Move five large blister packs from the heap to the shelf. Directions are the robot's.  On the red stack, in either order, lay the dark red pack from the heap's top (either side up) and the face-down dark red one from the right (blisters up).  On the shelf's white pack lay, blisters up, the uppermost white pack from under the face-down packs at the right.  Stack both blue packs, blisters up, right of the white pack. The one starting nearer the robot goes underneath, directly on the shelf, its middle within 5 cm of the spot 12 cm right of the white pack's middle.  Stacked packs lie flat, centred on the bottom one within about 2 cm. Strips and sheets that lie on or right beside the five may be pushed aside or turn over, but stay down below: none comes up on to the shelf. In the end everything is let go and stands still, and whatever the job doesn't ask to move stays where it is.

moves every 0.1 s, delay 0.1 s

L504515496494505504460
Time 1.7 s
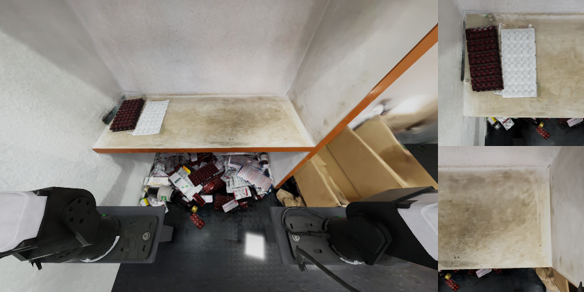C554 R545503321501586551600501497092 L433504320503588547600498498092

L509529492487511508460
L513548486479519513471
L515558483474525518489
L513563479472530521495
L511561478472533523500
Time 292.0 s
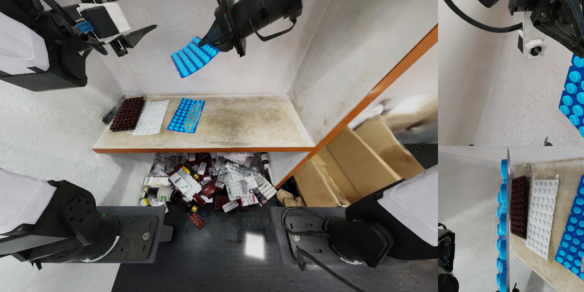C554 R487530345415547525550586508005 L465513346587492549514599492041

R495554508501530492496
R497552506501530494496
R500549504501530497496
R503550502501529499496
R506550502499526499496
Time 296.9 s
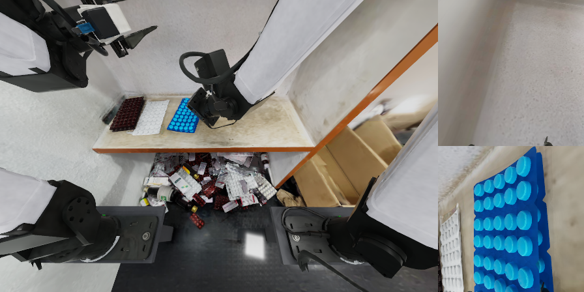C554 R477574343447560561565574484042 L465513346587492549514599491041

R499491505504499481500
R507491504504499486500
R515491503505500491500
R523491499504500495500
R528489495503500497500
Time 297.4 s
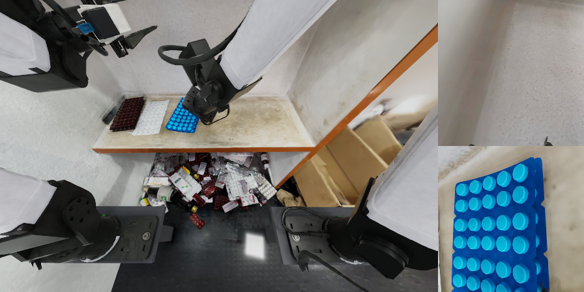C554 R477574343458568560578561485042 L465513346587492549514599491041

R529476491
R527463490
R516461480501493497500
R507467471502487496500
R497489449501473491500
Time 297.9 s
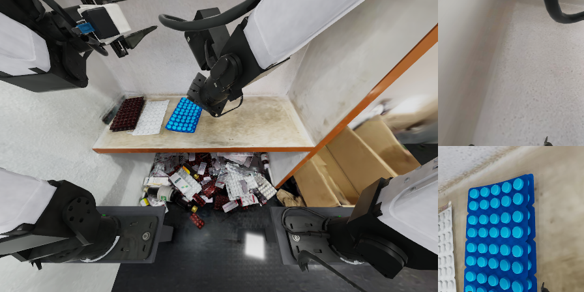C554 R484562339459568561580559488042 L465513346587492549514599491041

R490506430500461487500
R487517420501454485500
R490519422502452486500
R496523427503453487500
R500526429504452487500
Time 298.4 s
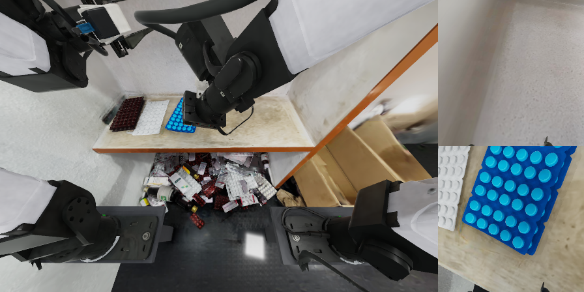C554 R480564314448576540585545527042 L465513346587492549514599491041

R509536434505453486500
R515543438505453485500
R523550450505458484500
R527555459504462483500
R534560469503468481500
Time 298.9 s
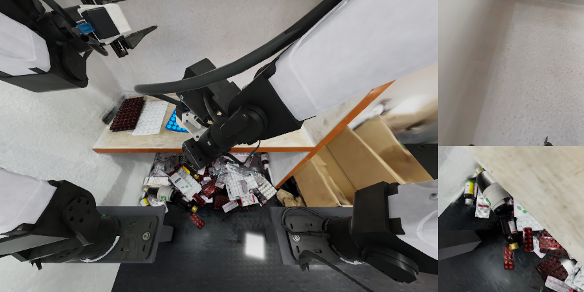C554 R483579293449585516566526571042 L465513346587492549514599491041

R538559474503472481500
R540556481504477482500
R543556485504480480500
R547555490504484479500
R549553493504487478500
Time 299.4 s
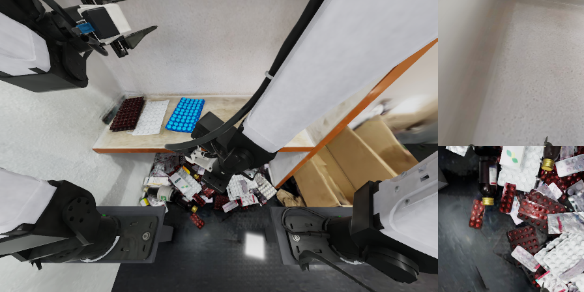C554 R494602286466594507546510588042 L465513346587492549514599491041

R552550496505491478500
R552548499505494478500
R555548502507496477500
R557547504508498476500
R558547508511500475500
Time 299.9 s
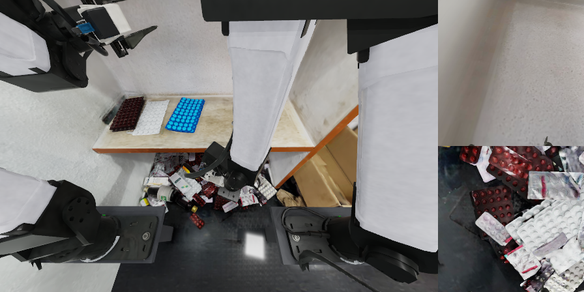C554 R509623286490599513537492593042 L465513346587492549514599491041

R556545511513501475500
R554543515517502476500
R555541515519502476500
R555536512522502477500
R554531510524502478500
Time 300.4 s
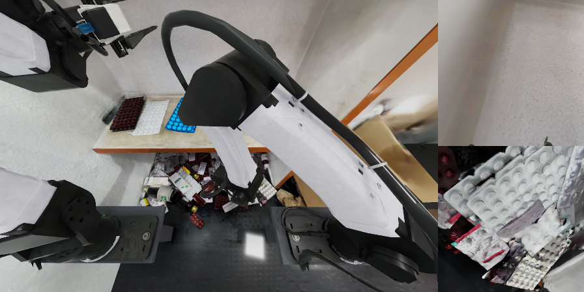C554 R526644291516593532532464588042 L465513346587492549514599491041

R547522507524500482500
R542516505524500485500
R536509504523499488500
R531506503523498490500
R527502502523496492500
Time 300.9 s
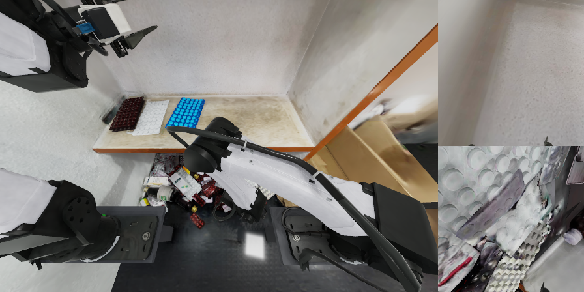C554 R539657294528576559523435572042 L465513346587492549514599491041

R524500501524494493500
R517496500524490494500
R510493500525487495500
R499489499523484497500
R491486498521483498500
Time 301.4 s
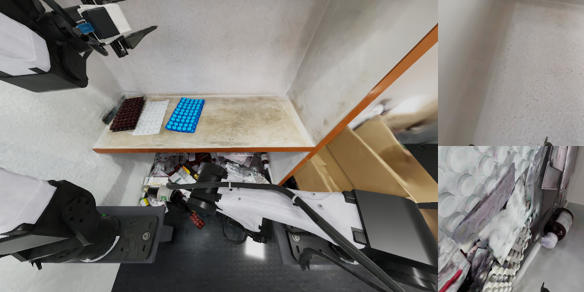C554 R541661293518554582511416553042 L465513346587492549514599491041

R482482496519482499500
R477481494518481499500
R476482494515485499500
R480484494513488499500
R490487498509494499500
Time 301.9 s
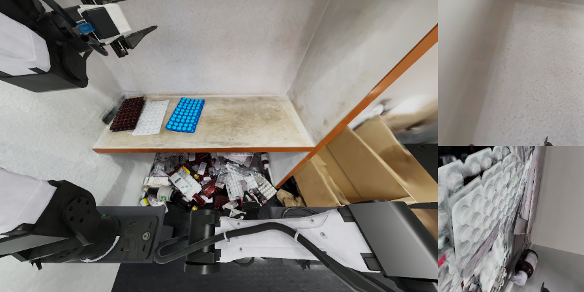C554 R530658290492537593499407537042 L465513346587492549514599491041

R498489500506498499500
R504491502504501498500
R504492502503501498500
R502493502
R501493501
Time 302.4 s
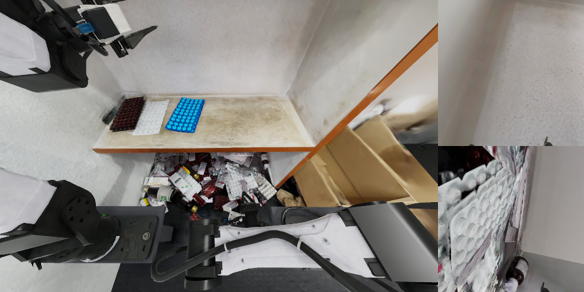C554 R528657290489532594497405532042 L465513346587492549514599491041

R501494501
R501494501
R500495501
R501497500
hold
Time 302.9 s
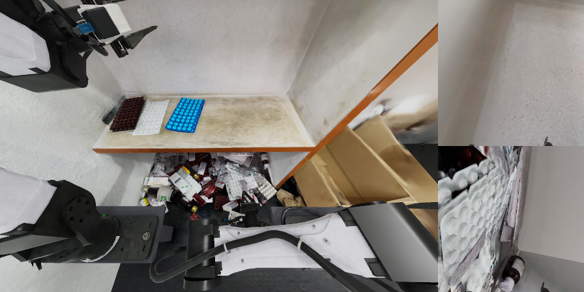C554 R528655290489530595498405530042 L465513346587492549514599491041

hold
hold
hold
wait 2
R497501508497506500525
R494503516494512500525
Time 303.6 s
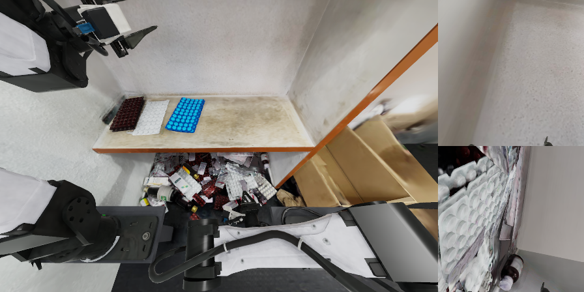C554 R528655290490530595498405530048 L465513346587492549514599491041

R492504523492515499511
R492506525491514498500
R494507526492511497500
R494508527493510498500
R493512524496507498500
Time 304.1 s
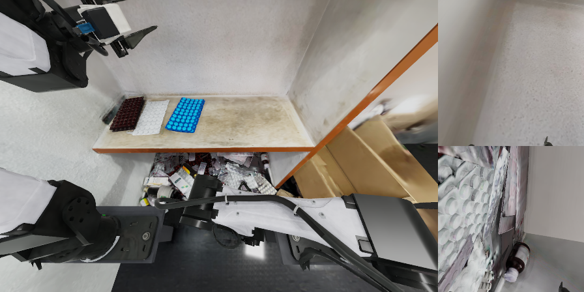C554 R527654300511536593508407535066 L465513346587492549514599491041

R490515521498504499500
R490518512496501500500
R496521503494499499500
R501524497492498499500
R502526495491497500500
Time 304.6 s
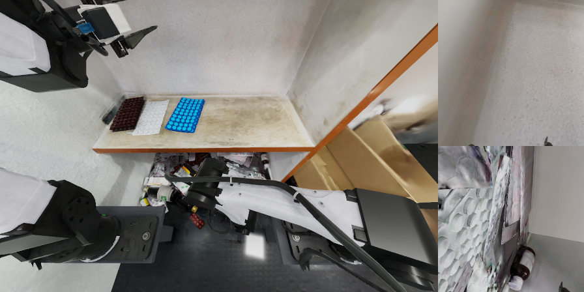C554 R524658306516538591511407536066 L465513346587492549514599491041

R505522495493498499500
R507518496494499499500
R506515497495499499500
R506515497495499499500
R506515489495496499500
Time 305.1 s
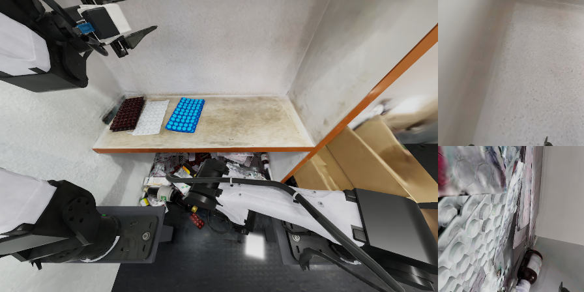C554 R523660306515540590510408539066 L465513346587492549514599491041

R506515482495493500500
R506513477496491500500
R504513473495489500500
R504512472494489500500
R504512473494490500500
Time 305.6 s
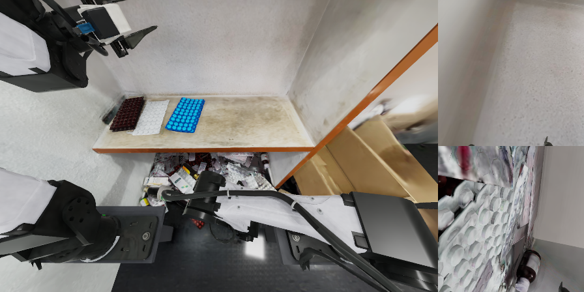C554 R524660300509538592506408538066 L465513346587492549514599491041

R504512473493488501500
R504512474493487502500
R505512481493490501500
R505511488494495501500
R504511493494498501500
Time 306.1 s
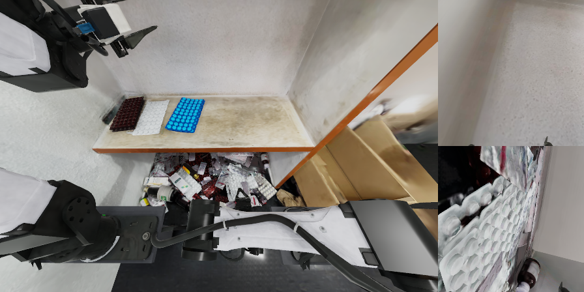C554 R524661292495540592499408540066 L465513346587492549514599491041

R504508495496499501500
R504496500501500500500
R503486503505500500500
R504482500506499501500
R504479497507499503500
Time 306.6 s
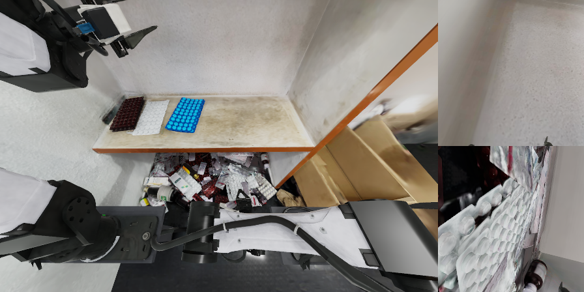C554 R525661291494541591501409542066 L465513346587492549514599491041

R502485489504496507500
R499489485500496512500
R497493484498496514500
R496495489498499513500
R494497490497500513500
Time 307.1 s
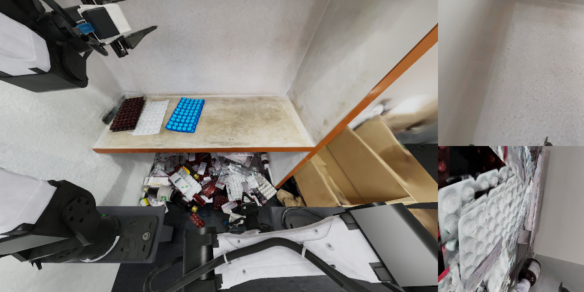C554 R528658286486540591500409541066 L465513346587492549514599491041

R494498490496499512500
R494498489495498511500
R496498490495498509500
R498498490495499507500
R497499490496499507500
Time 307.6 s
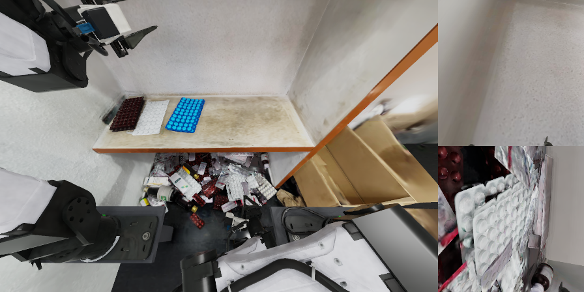C554 R528658283479543588507411545066 L465513346587492549514599491041

R495499491496499508500
R493498493496500508500
R494498496498501506500
R496497498499501503500
R494497498
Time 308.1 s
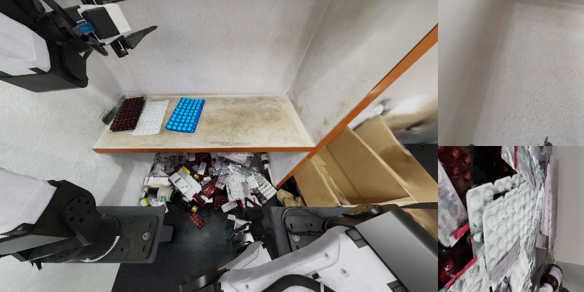C554 R529659281476545586511413548066 L465513346587492549514599491041

R493497497
R494496498
R495497498
R498498499
hold
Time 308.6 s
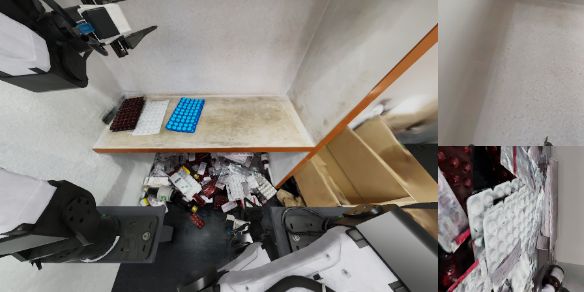C554 R527658280476545586513414549066 L465513346587492549514599491041

hold
hold
hold
R497498508500505497500
R493498516499511493500
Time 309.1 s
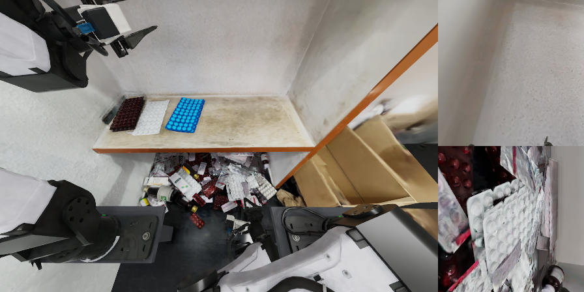C554 R527658280476545586513414549066 L465513346587492549514599491041

R493496525499515489500
R493497529499513486500
R496497530500510485500
R500498531500508484500
R500499531501507486500
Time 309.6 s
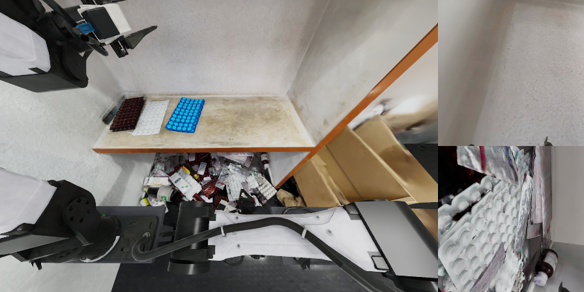C554 R525656291498547588518413546066 L465513346587492549514599491041

R498500533501507488500
R496502534503507490500
R497503535505507491500
R497508529506505491500
R502512523506505491500
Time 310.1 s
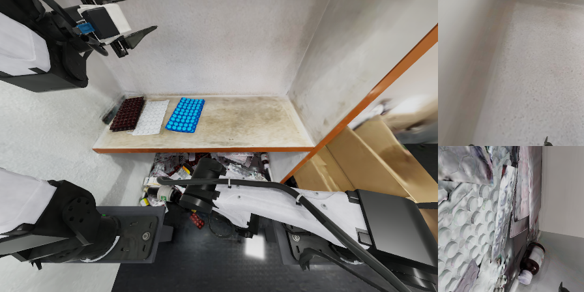C554 R524656303514543589516410541066 L465513346587492549514599491041

R507516511502502492500
R512518502498501493500
R512519497495500495500
R508521496494499498500
R507523495492499500500
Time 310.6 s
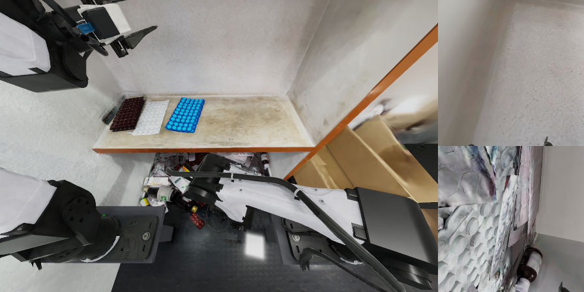C554 R523660307518541589512409540066 L465513346587492549514599491041

R507525494491499500500
R507524494491499501500
R507523494492499501500
R508522494491499501500
R508522494491499500500
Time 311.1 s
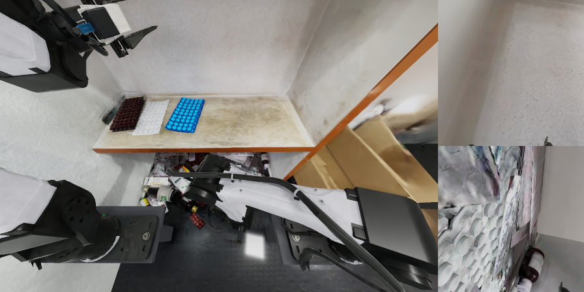C554 R523660307518541589512409540066 L465513346587492549514599491041

R508522488491496500500
R506522483492494501500
R507522477491491500500
R505522473491489500500
R504521472490488500500
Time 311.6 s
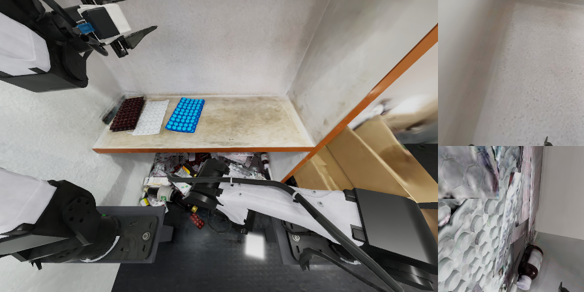C554 R525660305517539591511408537065 L465513346587492549514599491041

R503521472489489501500
R502521472488489501500
R501521473488489502500
R501520473488489502500
R502520473488488501500
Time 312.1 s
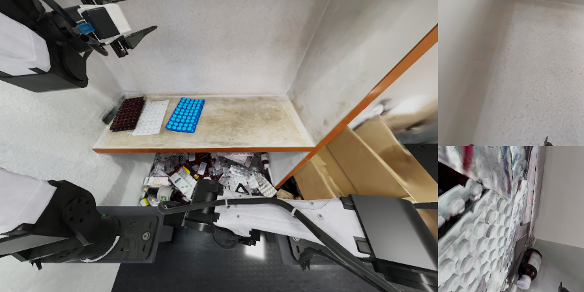C554 R525661297506538592505408538065 L465513346587492549514599491041

R502520479488491501500
R503520485488494501500
R502520490488497501500
R502520490488497500500
R502510494493497500500
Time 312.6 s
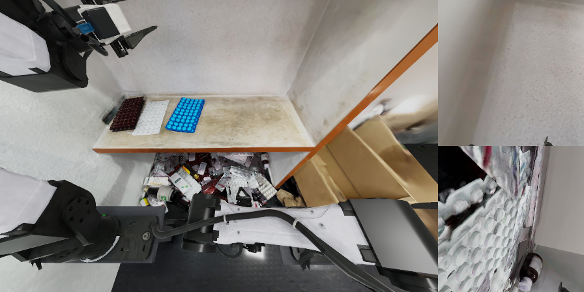C554 R525661294500539592503408539065 L465513346587492549514599491041

R501500497498498500500
R501491501503498499500
R500481504508499499500
R502484494507496501500
R506488483505493502500
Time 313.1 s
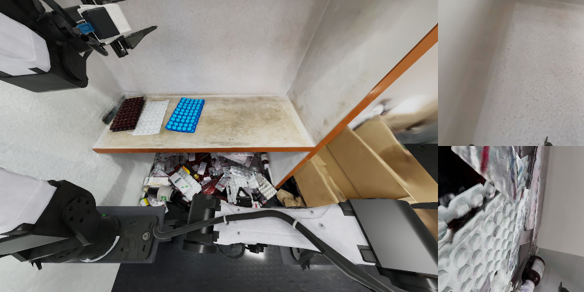C554 R525660293497539592504408539065 L465513346587492549514599491041

R503491477502492508500
R499491480501494515500
R495492484500496518500
R492493490500499516500
R493494491499499513500
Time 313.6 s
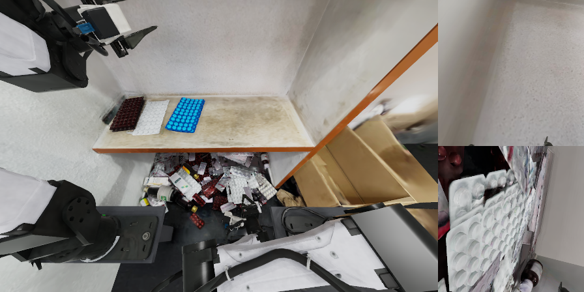C554 R528660285485540590498409541065 L465513346587492549514599491041

R493494491499499511500
R491495490499497511500
R489495490498498511500
R489495490498498510500
R490495489498497509500
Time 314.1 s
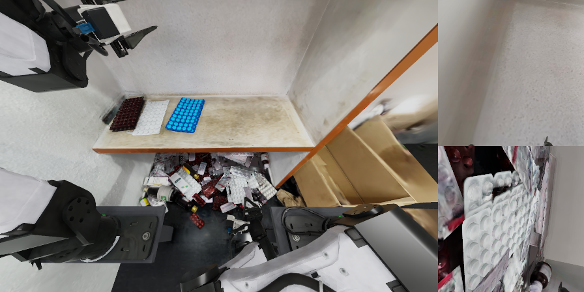C554 R529660281479542588502410544065 L465513346587492549514599491041

R489495490499497509500
R488496492499499509500
R487496495500500508500
R486496496500500507500
R486496496501499506500
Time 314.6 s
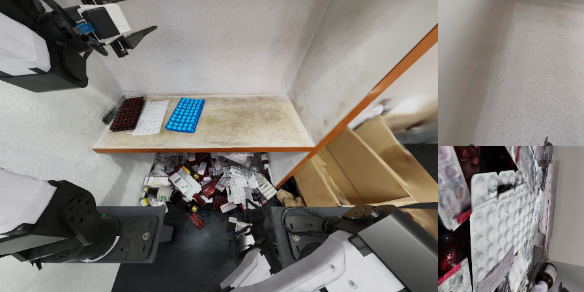C554 R530660280477544587504411546065 L465513346587492549514599491041

R487495496501499505500
R488495497501499505500
R491496498502499504500
R496496500502499502500
R498498500
